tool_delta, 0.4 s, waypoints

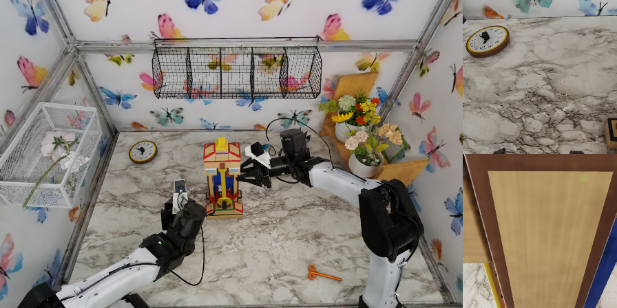R 24 672 494, -96 26 -4, -4 1 100, 31. L -154 705 424, -21 36 91, 98 13 17, 37. Camera 867, 0 76 65, 100 0 0

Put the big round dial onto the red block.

R500502498499500501485 L508447591516468474500
